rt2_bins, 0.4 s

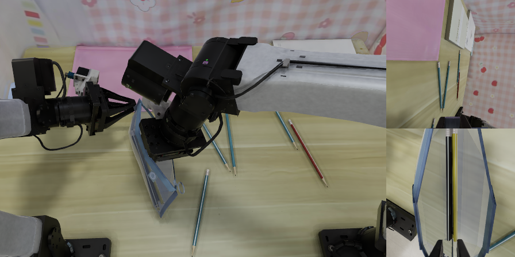R 161 107 127, -6 38 -92, 31 -87 -37, 16. L 296 179 100, 34 -86 -38, 15 -34 93, 16. Camera -52 59 596, 50 -3 -87, -4 -100 1

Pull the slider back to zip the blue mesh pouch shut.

0 115 110 161 132 119 125 195 128 128 128 128 128 128 255
